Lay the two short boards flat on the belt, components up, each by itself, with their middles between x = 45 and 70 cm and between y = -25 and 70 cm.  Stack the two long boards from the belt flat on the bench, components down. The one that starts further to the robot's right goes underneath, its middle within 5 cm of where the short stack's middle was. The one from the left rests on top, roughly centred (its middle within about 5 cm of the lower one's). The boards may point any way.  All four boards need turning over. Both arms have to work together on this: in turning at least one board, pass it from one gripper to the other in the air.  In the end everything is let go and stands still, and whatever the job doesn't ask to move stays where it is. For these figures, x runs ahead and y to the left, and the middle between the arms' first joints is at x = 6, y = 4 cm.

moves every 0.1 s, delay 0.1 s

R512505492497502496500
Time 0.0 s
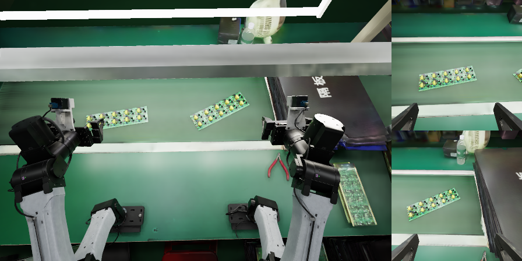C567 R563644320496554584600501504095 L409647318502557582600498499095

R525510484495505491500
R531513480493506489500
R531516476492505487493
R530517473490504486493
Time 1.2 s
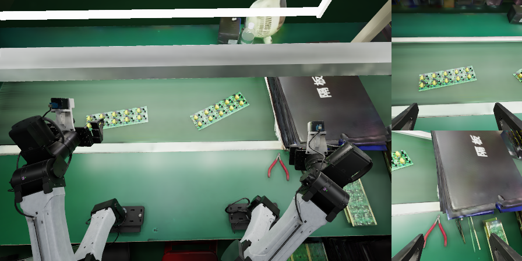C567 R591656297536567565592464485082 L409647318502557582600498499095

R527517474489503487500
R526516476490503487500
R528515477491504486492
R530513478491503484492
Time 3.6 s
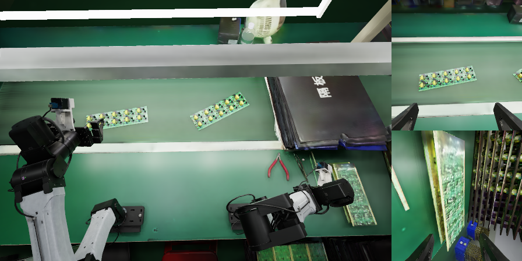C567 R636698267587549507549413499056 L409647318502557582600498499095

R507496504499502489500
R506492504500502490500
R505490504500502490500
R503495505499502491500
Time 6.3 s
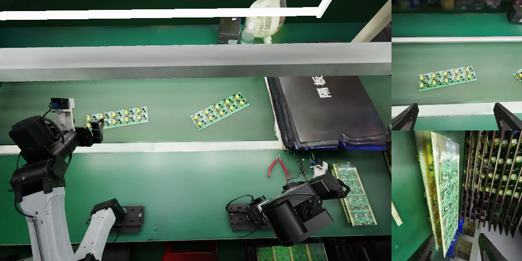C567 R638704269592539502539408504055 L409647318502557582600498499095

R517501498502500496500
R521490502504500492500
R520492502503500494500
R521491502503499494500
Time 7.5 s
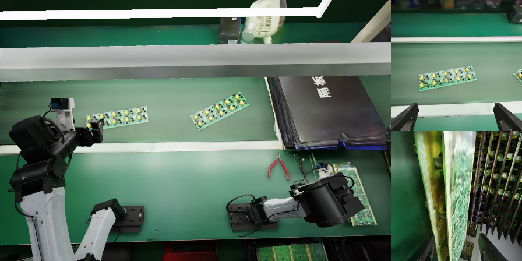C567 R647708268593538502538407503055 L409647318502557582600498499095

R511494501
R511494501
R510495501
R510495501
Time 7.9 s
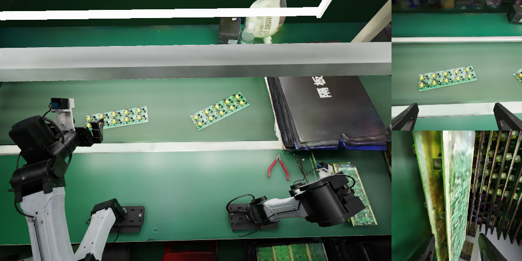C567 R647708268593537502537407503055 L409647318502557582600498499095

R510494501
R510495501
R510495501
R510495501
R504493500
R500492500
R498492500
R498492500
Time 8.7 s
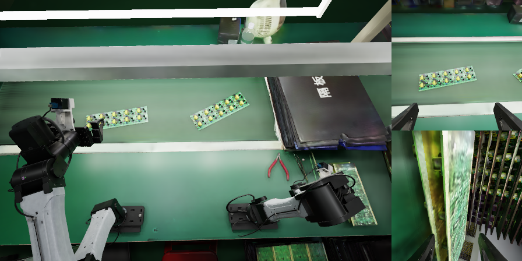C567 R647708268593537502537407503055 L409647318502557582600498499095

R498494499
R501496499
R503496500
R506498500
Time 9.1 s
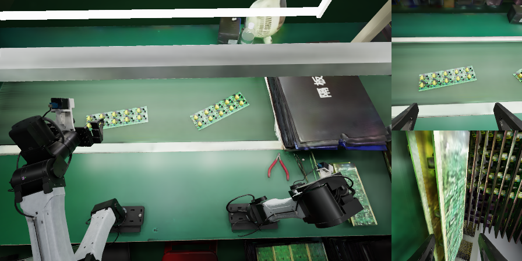C567 R647707268593536502536407503055 L409647318502557582600498499095

R509498500
R511497500
R513498501
R510498500
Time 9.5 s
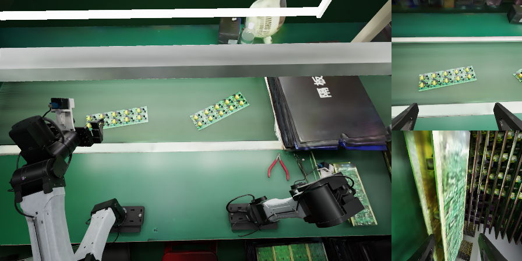C567 R648707269593536502536407503055 L409647318502557582600498499095

R508498500
R506498500
R506498500
R506498500
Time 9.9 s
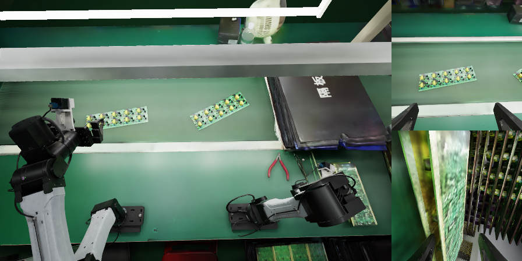C567 R649707269593536502536407503055 L409647318502557582600498499095

R506497500
R505497500
R503498500
hold
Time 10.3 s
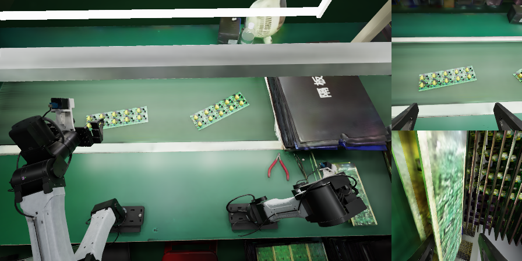C567 R650706269594535502535406502055 L409647318502557582600498499095

hold
hold
hold
hold
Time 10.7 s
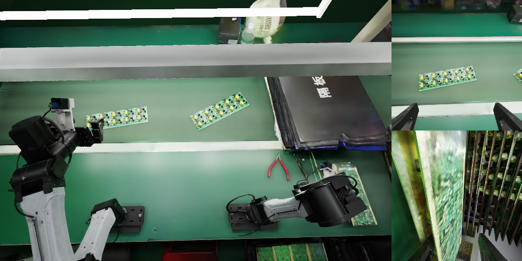C567 R650706269593536502536407502055 L409647318502557582600498499095

hold
hold
R501498500500500500478
R501497500500500500478
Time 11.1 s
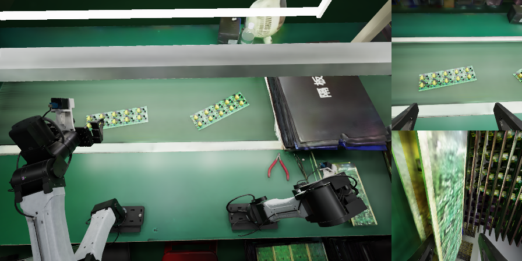C567 R650707269593536502536407502045 L409647318502557582600498499095

R502495500501500500471
R504489501501500498482
R505486501501500497474
R506483501502500495483
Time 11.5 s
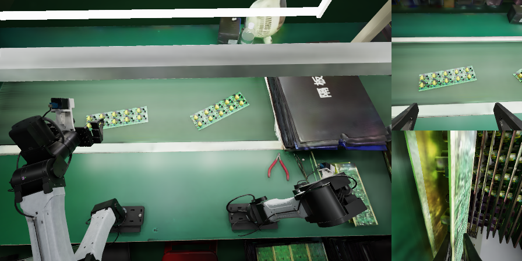C567 R650708268592540502539408503012 L409647318502557582600498499095

R506484501502500495494
R500496501
R500483497501500499500
R501469493503501498500
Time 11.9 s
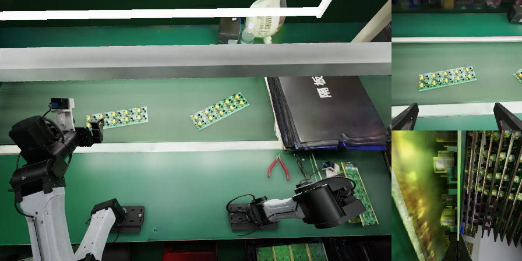C567 R651705268593536503536407502003 L409647318502557582600498499095

R502465492503501497498
R504455493506501493498
R505452493508501492498
R503448493510502492498
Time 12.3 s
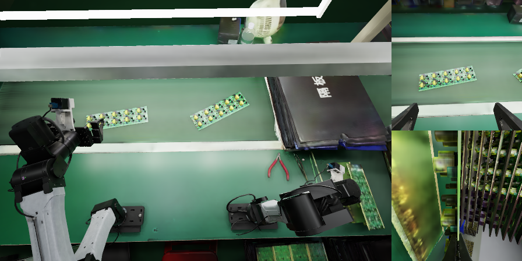C567 R651697265593536502536407500003 L409647318502557582600498499095

R502442495513501490498
R499440498514500489498
R496441500514499489498
R497455501511499492498
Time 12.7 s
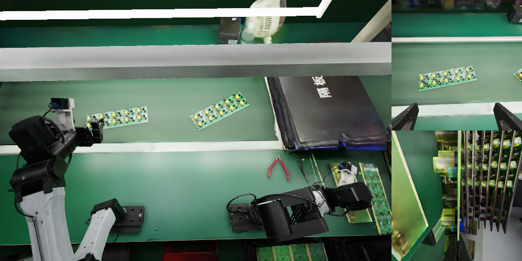C567 R650682262596529504530405490003 L409647318502557582600498499095

R494455507511497492498
R491454512512495492498
R486446516513493491498
R483442522514490491498 L509505498502503499500
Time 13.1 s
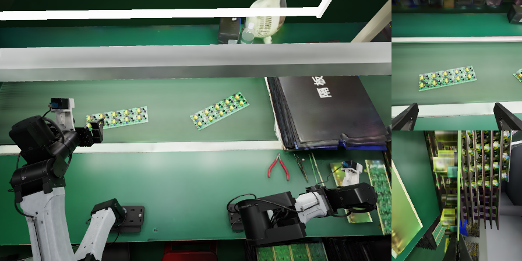C567 R647675263596528508528406484003 L409647318502557582600498499095

R480444529513488492498 L518509496503506497500
R477451534513486493498 L526512494505509496500
R484465526510489495498 L521505497505507496500
R483470527509489496498 L521502500507507496500
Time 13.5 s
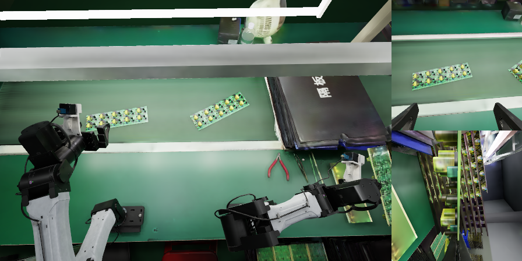C567 R640662272595521522527406477003 L414652316508556582600496492095

R480469529509488496498 L522502503507508495500
R474462537510485495498 L527506502507510495500
R480461528509488493498 L520502502506507496500
R480461527509488494498 L521500503507508495500
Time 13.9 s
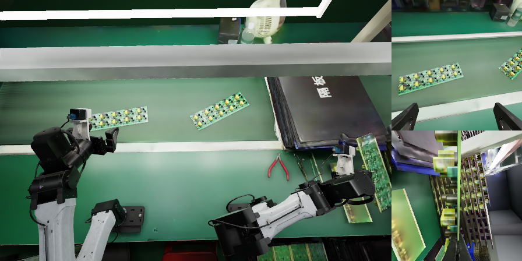C567 R634659281591523536532408477003 L421655315517553583598493484095

R478465529509487495498 L521500504507508495500
R472466535509484495498 L526503504507510494500
R478466528509488494498 L520500503506508495500
R477465525509488494498 L520498505506508495500
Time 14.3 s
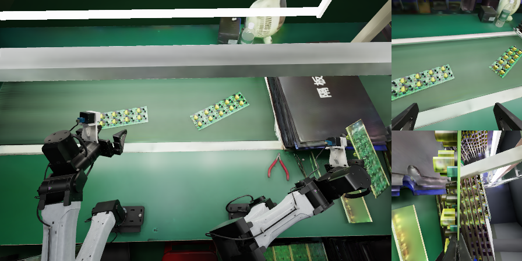C567 R628656288586523547536409479003 L426658316525550583597490477095

R474465526510488495498 L522497507507509495500
R468463531510485495498 L528500507507511495500
R476464524510488494498 L520498505506508496500
R476464521510488495498 L520496507506507495495
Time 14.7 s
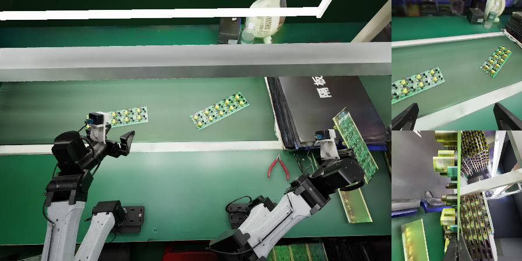C567 R619653298577521561540410482003 L434661317535546581593487467095

R473466522510488495498 L522495509507508495495
R466464527511485495498 L528498510506511494500
R460462529512483496498 L529498510506511494500
R461461526513484496498 L530497511506511494500
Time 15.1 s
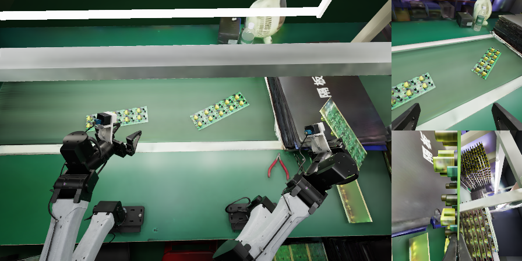C567 R611651305568521570543411485003 L440661318543542580590485459090

R462461523513484497498 L530497510506511494500
R460463521513484498498 L530495510507511493500
R459464520513484499498 L531494510507511493500
R459464519513484500498 L531494510507511493500
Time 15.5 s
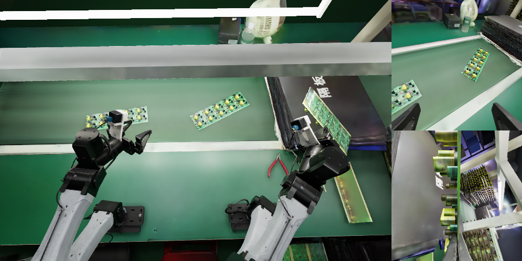C567 R598647314552518583547412490003 L450664321555538575584482448090

R458465517514485501498 L532493510507512493500
R458465515514485503498 L532491510508512493500
R460467512514486503498 L531491509507512493500
R461468510514487506498 L533492508507512493500
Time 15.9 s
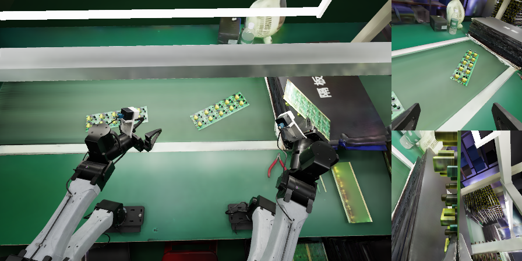C567 R585645320537516591551414495003 L458665324564533570577479440090

R459469509514487508498 L535492508507513492500
R463470508514488508498 L532492507507512493500
R463473507513489510498 L534493507507512492495
R463475506513489513498 L536491507508513492495
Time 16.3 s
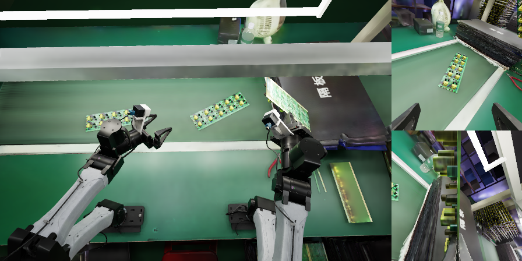C567 R572645324520516597558419501003 L468666326573528562568477430089

R468475505512491512498 L532491506507512493500
R468480505511492516498 L534490506508513492500
R467484505510492519498 L538486507509514491500
R474483503510494516498 L532484506509511492500
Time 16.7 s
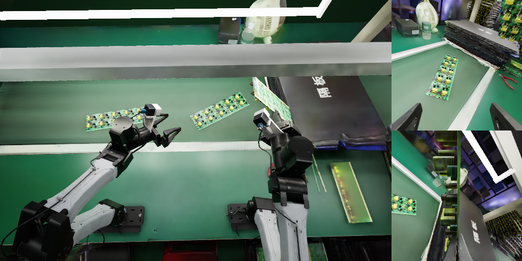C567 R560645326506516599567426508003 L477669328581524554558475423086

R475491504508495519498 L534483507510512491500
R475497505506496522498 L537481507511513490500
R471502506504496526498 L545486508511516489500
R469504506503496528498 L547490506511517489500
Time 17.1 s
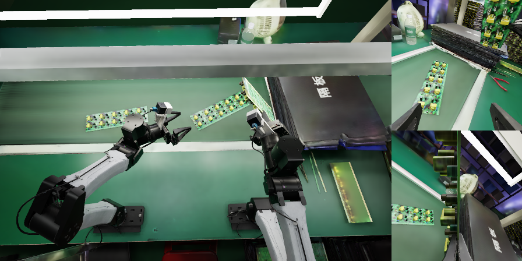C567 R550648327495518598578439515003 L488670330588517544547475415086

R472502505502499529498 L541490503511515489500
R475500505502500530498 L535488501511514489500
R476497504502502531498 L522484499510509491500
R478496504502503532498 L512483499508506493500
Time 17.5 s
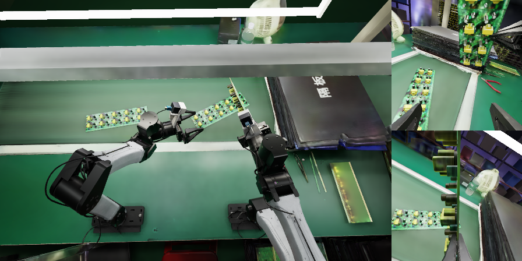C567 R540657328485524596589460524003 L500673332594509532533476409086

R477494503502503533498 L505483499506503495500
R478492503502504533498 L504487499504502497500
R486486503505504526498 L504490500503502498500
R486482504506504525498 L503491501502502498500
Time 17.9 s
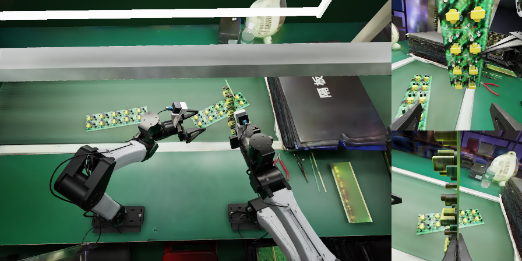C567 R531663328478529593596488526003 L502671331595504529530479407086

R488480504506504524498 L503493500502501498500
R485481503505503523498 L502497500
R489481502506502518498
R492480503506503517498 L501503500
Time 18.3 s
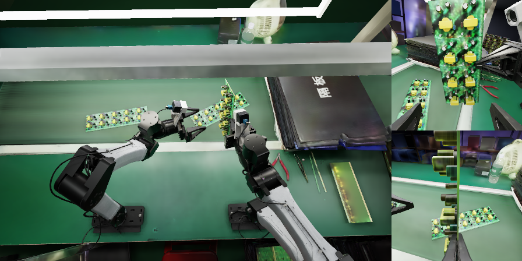C567 R527664328475528593597505524003 L503668331596501528528481406086

R492480503507503516498 L500503501
R491481503506502516498 L500503501
R490481502506502515498
R493480502507502513498
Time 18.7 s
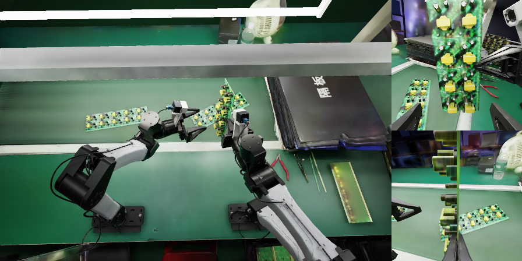C567 R525664328474528593596514523003 L503669331596502528528480406086

R493480502507502512498
R494480502507502512498
R495480502507502511498
R497480502508502509498
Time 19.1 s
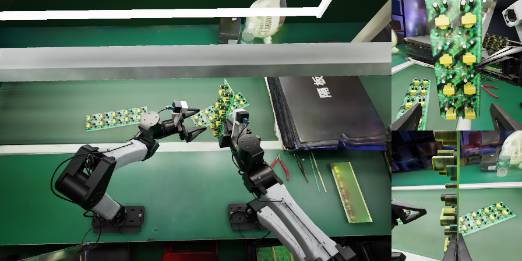C567 R523664328473527592595520522003 L503669331596502528528480406086

R498480502508502507498
R499480503508502506498
R499481502508502506498
R499481502508501506498
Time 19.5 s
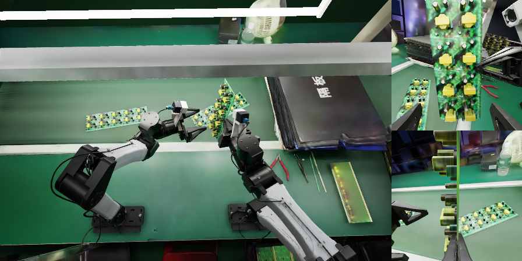C567 R523664328473527592595522522003 L503669331596502528528480406086

R499482502508501505498
R500484502507501504498
R500486501505501503498
R500490500504500502498
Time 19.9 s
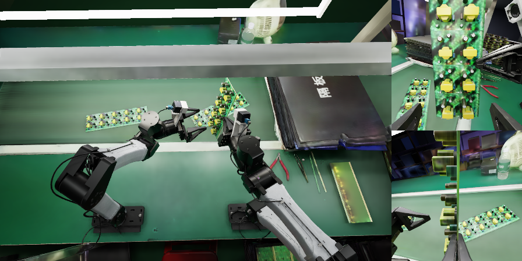C567 R523661329473522594595524522003 L503669331596502528528480406086

R500495500
hold
R500502500
R500504500
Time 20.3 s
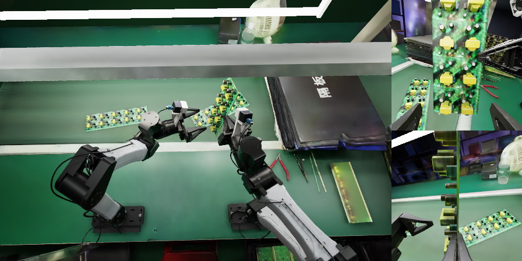C567 R523658329473517595594525522003 L503669331596502528528480406086

R500504500
R499503500
R499502500
R499502500
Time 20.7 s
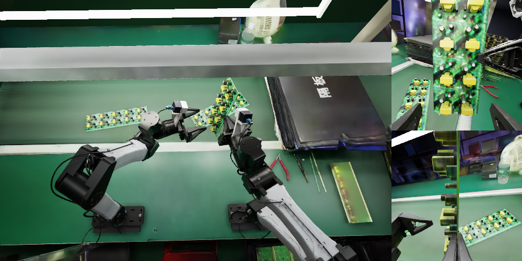C567 R522659329473518595594525523003 L503669331596502528528480406086

R500502500
R500502500
hold
hold
R500502500
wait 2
L510499503501500500500
L518499505
L524497507502500501500
L522496507503499501500
L517496507503498501500
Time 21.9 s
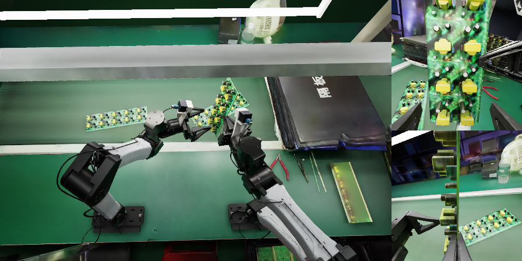C567 R522659329473518594594525523003 L508669332596502527527481406086

L511499506503498501500
L509500505502498501500
L509499505502498501500
L510497505503498501500
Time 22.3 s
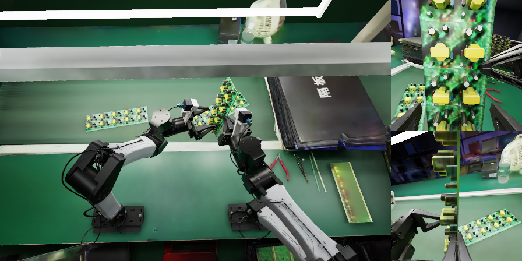C567 R522659329473519594594525523003 L512669333596502528528482406086

L511497504503499500500
L510498504503499501500
L508499504
L505498503
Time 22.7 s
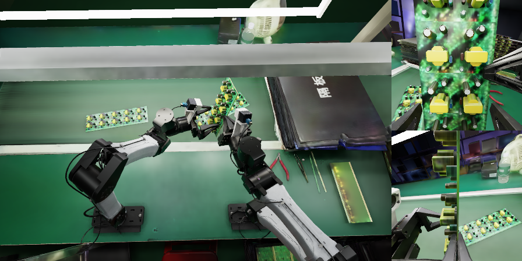C567 R522659329473519594594525523003 L515669334596502528528483406086

L503498502
L502499502
L502499501
L502498501
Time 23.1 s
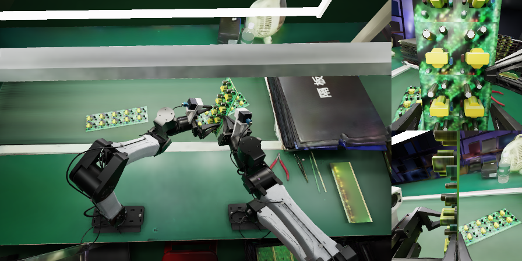C567 R522659329473519594594525523003 L515669334596502528528483406086

L502498501
L501498501
hold
hold
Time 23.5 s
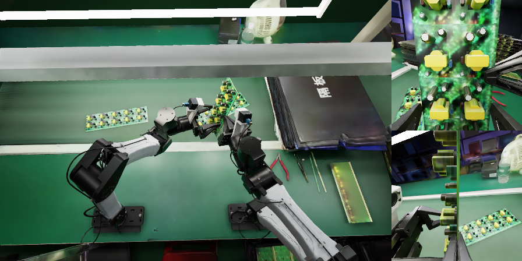C567 R522659329473519594594525523003 L516668335596502529529485405086

hold
L500500500500500499460
L500500500500500499460
L500500500500500499460
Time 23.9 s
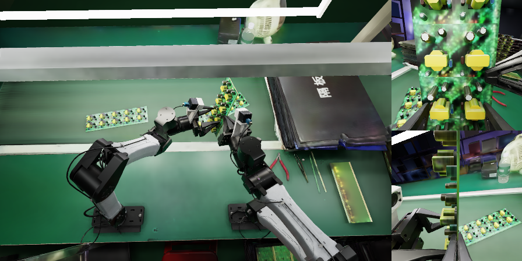C567 R522659329473519594594524523003 L516669335596502529529485405067

L500500500500500500460
L500500500500500500460
L500500500500500500460
R499500500500500501528
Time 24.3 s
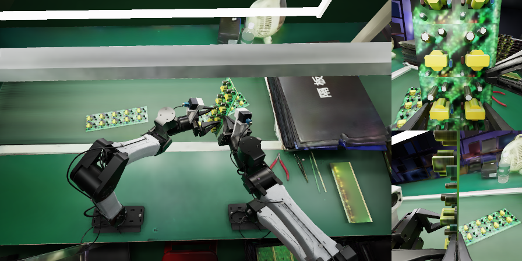C567 R522659329473519594594524523003 L516669335596502529529485405066

R499500500500500501528
R500500500499500500520
R501504500 L500493499
R501505499 L499489499503500498490
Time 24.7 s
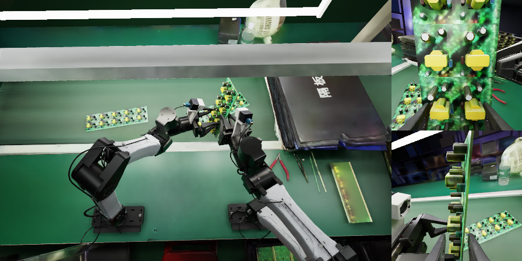C567 R522658329472516595594525523029 L516671335596505529529483406066

R500505499 L500489499503500497490
R505502488 L486489504502499499490
R509498478498501499500 L471489509501498500490
R510496478 L471490508
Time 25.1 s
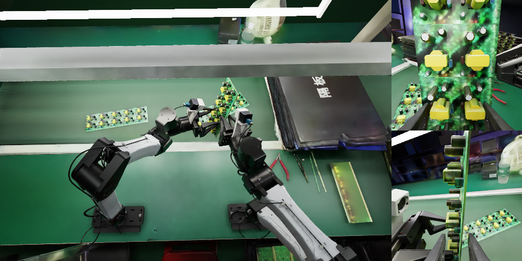C567 R524657327472517595594525523029 L514671336595505529530483406066

R515501483496503496500 L462492510499497503490
R522508490493505493500 L462496508497497505490
R525511492491505491500 L461500505495497506490
R531506494492506489500 L458504506493496508490
